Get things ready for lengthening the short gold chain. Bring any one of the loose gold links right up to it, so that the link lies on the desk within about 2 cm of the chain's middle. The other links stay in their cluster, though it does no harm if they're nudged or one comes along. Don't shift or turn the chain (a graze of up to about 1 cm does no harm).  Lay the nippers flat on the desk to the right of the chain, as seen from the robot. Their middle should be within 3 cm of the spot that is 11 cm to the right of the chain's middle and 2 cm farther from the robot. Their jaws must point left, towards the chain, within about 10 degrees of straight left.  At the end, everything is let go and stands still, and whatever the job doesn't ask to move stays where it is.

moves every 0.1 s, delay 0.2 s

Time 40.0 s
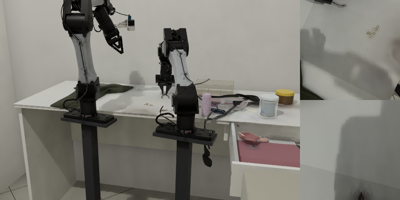C516 R518606641497594535600502501013 L465543599542588522520514403094

R506506495497501497495
R506506495497501497495
R506505495497501497495
R506498495497501497505
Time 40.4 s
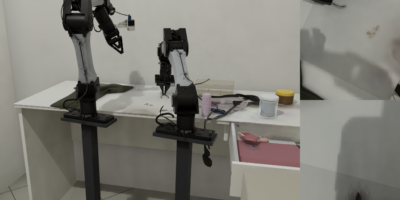C516 R517606641497594535600503502008 L465543599542588522520514403094

R506490495497501497500
R508477490497498497500
R509465484498494497500
R511458474499487498500
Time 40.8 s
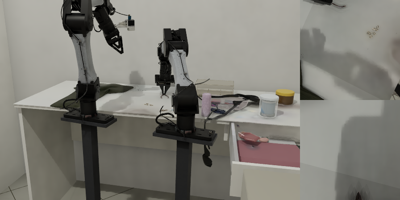C516 R517606641497594534600502502008 L465543599542588522520514403094

R513453463499482498500
R514452458502478499500
R511453463505475500500
R508454468509473502500
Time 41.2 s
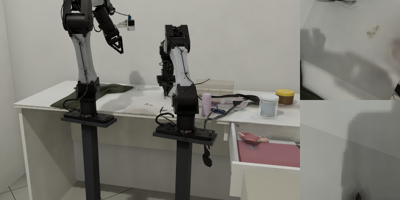C516 R521605629495597525599501516008 L465543599542588522520514403094

R506455473511472502500
R506458473512471503500
R506459473512471502500
R505461472512471502500
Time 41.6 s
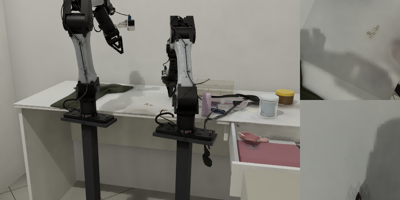C516 R525603614488597520592504540008 L465543599542588522520514403094

R505462471512470502500
R505464470511470503500
R506466468510470503500
R506467466509471502500
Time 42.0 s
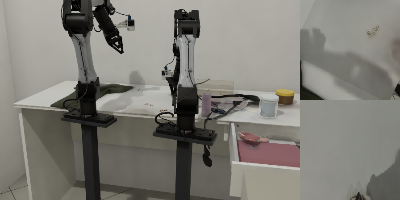C516 R528600602480596518578505562008 L465543599542588522520514403094

R505469463509470502500
R504470460508470502500
R504472460507471502500
R501474472506478502500
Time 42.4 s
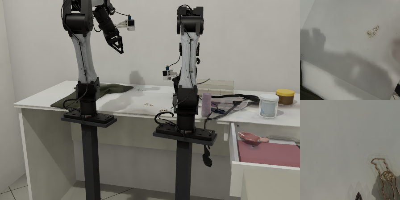C516 R532598590474595514559504581008 L465543599542588522520514403094

R500477475506479502500
R499479477505479502500
R499479479505483502500
R500480481505487502500
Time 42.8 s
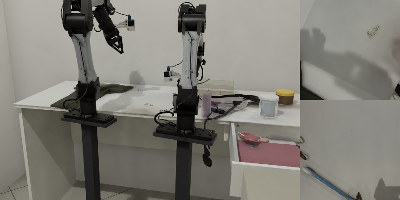C516 R534598582470595509540504591008 L465543599542588522520514403094

R499482483505490502500
R499483484504493502500
R499483487504494502500
R498482489504495502500
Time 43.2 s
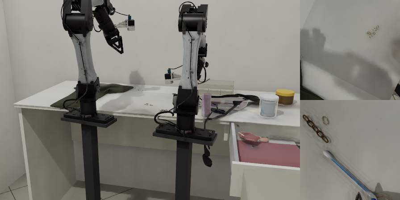C516 R535599576469595506530504595008 L465543599542588522520514403094

R498481493505497502500
R497482494505497502500
R498483495505497502500
R498485495505497502500
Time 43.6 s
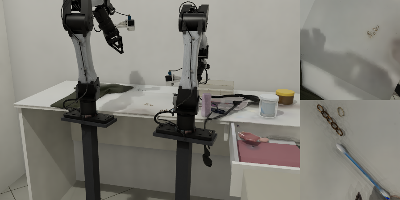C516 R535600573468595505526504596008 L465543599542588522520514403094

R499484497505498501500
R499482499505499501500
R499480502505500501500
R499480502505500501500
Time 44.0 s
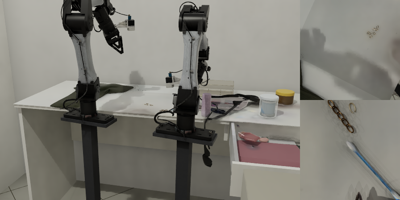C516 R535601571467594503523505597008 L465543599542588522520514403094

R499480502505500501500
R498480502505500501500
R498482502505501501500
R498486501
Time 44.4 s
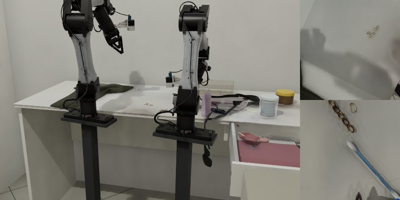C516 R535600572467594505523503597008 L465543599542588522520514403094

R498493499
R499499498
hold
hold
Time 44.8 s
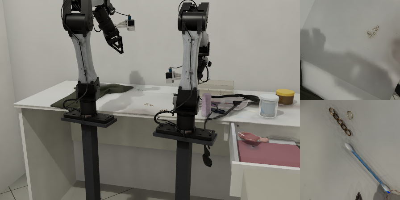C516 R535596572466594508523500597008 L465543599542588522520514403094

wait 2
R499507501
R498513502
R497518502
R497521502
R497520502
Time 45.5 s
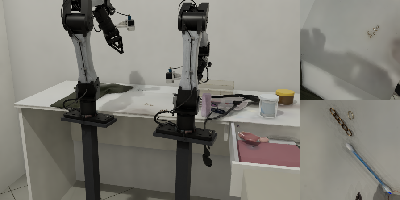C516 R535597572466594509524500597008 L465543599542588522520514403094

R498519503
R498517503
R497516503
R497517501
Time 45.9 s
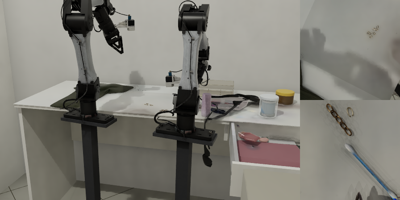C516 R535601572467594509525499597008 L465543599542588522520514403094

R497517501
R497515501
R497512501
R497509501
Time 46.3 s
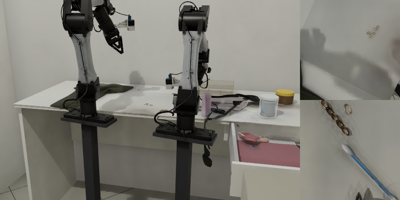C516 R535604572467594509525499597008 L465543599542588522520514403094

R497509500
R497509499
R497508499
R498504499
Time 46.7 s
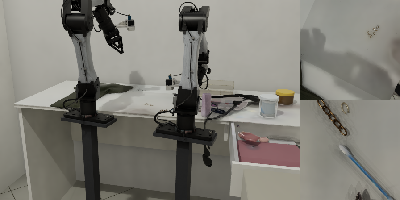C516 R535605573467594509525499597008 L465543599542588522520514403094

hold
hold
hold
R500500500500499500514
R500500500500499500509
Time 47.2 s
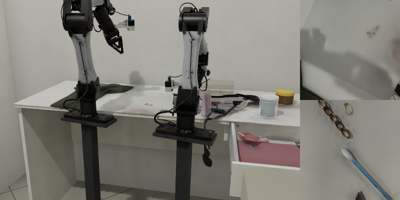C516 R534606572466594508524500597008 L465543599542588522520514403094

R500500500500499500505
hold
hold
hold
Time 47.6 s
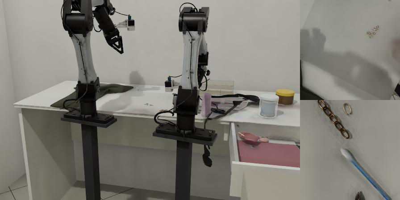C516 R534606572466594508524500597017 L465543599542588522520514403094

hold
R500493500
R500486500
R500473500
R501461501
R502446501501500499540
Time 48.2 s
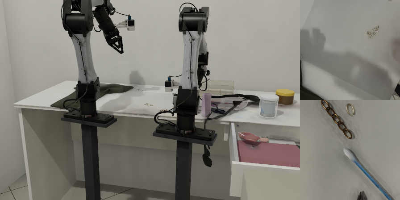C516 R534605572466594507524502597017 L465543599542588522520514403094

R502436499501500499540
R506431495503501500540
R510430489504502500539
R513433484504502501530
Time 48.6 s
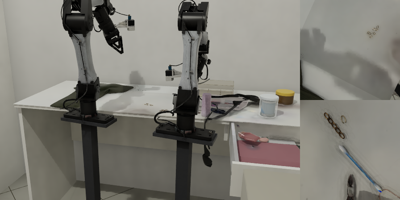C516 R535589575467594510523498597065 L465543599542588522520514403094

R517435483505503502511
R515444484505502502500
R511453484505501502500
R506464486503500502500
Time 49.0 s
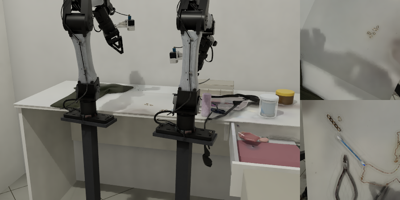C516 R541570573467593517526491596094 L465543599542588522520514403094

R503471489503500501500
R501479492
R500485494
R501487496
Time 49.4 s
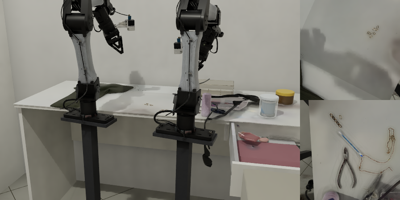C516 R542564571466592519526490596094 L465543599542588522520514403094

R501487497503501500500
R502487498503501500500
R502487498503501499500
R502489499503501499500
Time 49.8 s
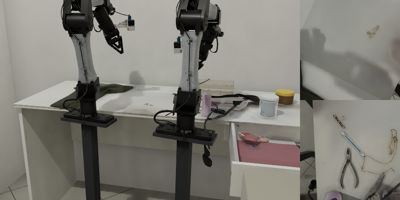C516 R542563570465592518526491596094 L465543599542588522520514403094

R500493498
R500498499
hold
hold
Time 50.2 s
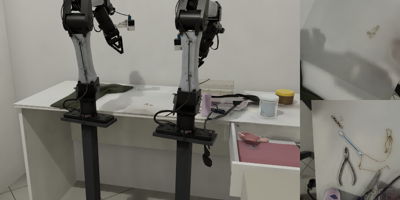C516 R542560570466592521526488596094 L465543599542588522520514403094

hold
hold
hold
hold
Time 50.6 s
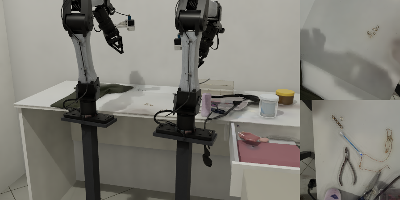C516 R542560570466592521526488596094 L465543599542588522520514403094

hold
hold
hold
hold
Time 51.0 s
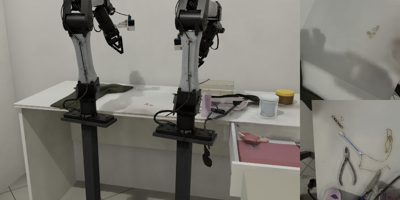C516 R542560570466592521526488596094 L465543599542588522520514403094

hold
hold
hold
hold
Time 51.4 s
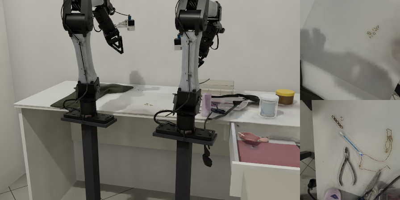C516 R542560570466592521526488596094 L465543599542588522520514403094

done
